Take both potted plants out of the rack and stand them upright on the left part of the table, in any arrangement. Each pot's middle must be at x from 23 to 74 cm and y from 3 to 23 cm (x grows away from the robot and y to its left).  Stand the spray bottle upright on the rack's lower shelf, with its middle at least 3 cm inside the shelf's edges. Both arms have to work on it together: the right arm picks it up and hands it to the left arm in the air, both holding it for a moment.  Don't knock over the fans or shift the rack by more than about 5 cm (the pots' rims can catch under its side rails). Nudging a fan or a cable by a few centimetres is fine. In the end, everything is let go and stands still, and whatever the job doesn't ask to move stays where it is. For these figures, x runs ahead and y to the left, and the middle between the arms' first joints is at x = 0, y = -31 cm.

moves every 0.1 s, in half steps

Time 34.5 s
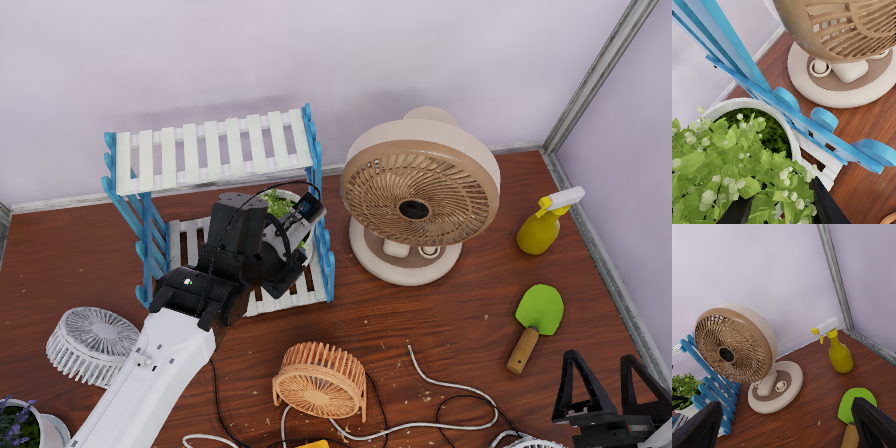C560 R580638286494500600591541506093 L487662335534570563572523435036

L513494496501508496500
L511498496501506496500
L511498496500506498500
L511498496500506498500
L511498498500506498500
L511498496498506498500
L511498496498506498500
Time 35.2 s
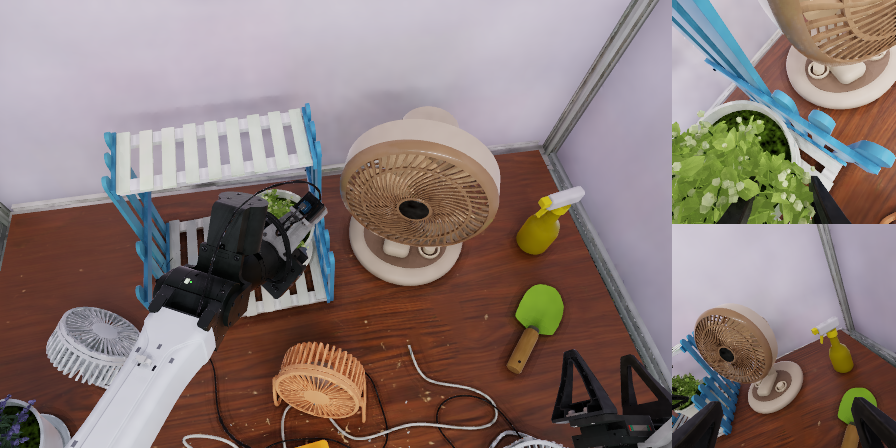C560 R580638286494500600591541506093 L487662335535569563572523434036

L511498496
L509498496
L509500496
L509500496
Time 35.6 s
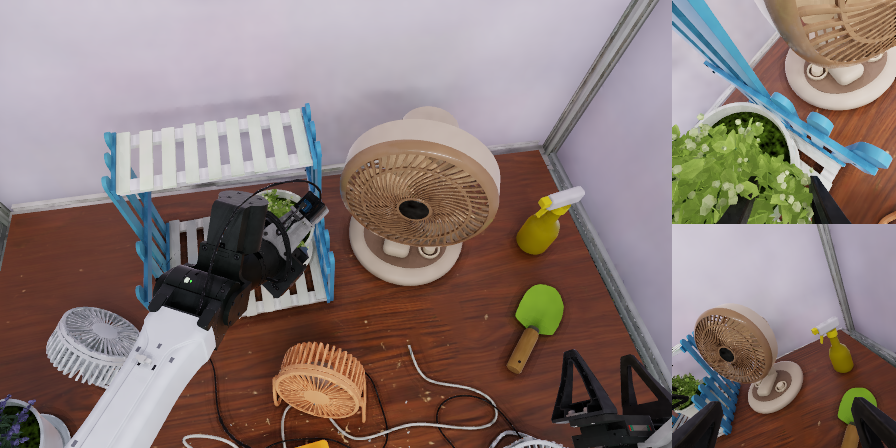C560 R580638286494500600591541506093 L488662335536569563571523434036

L507500497
L507500497
L507500497
L507500497
L507500497
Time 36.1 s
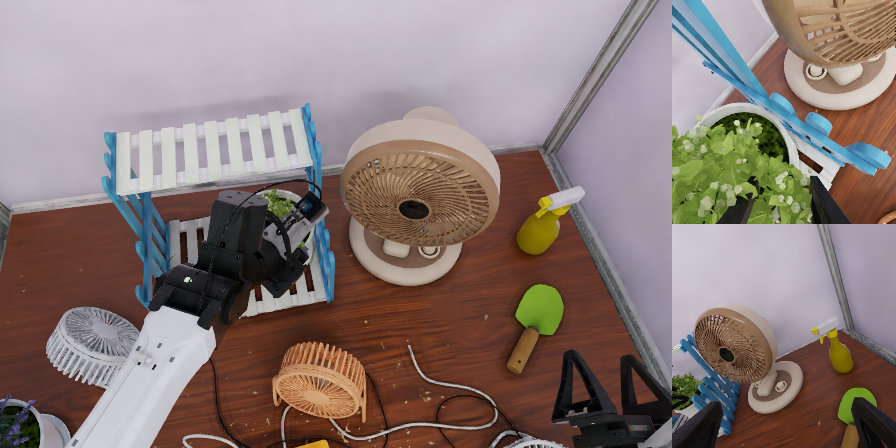C560 R580638286494500600591541506093 L488662335536569562571523433036

L505500497
L505500497
L505500497
L505500497
L505500497
L503500496
hold
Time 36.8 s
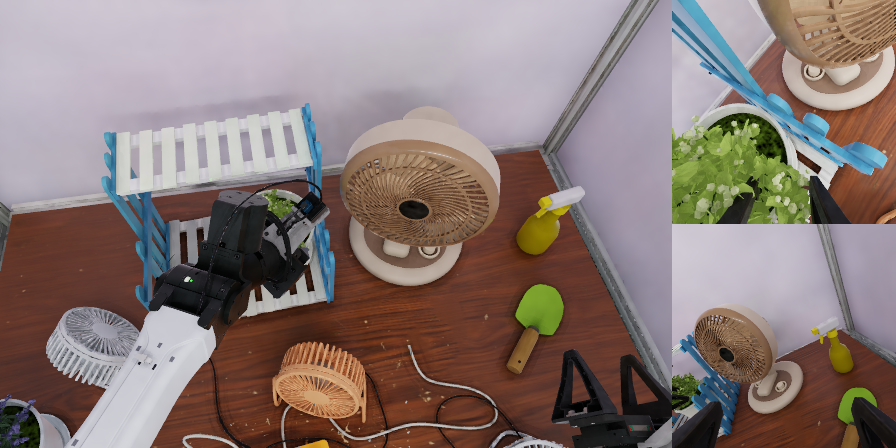C560 R580638286494500600591541506093 L488662335537569562570522433036

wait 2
L505516505
L508530512
L508530512
L509534516
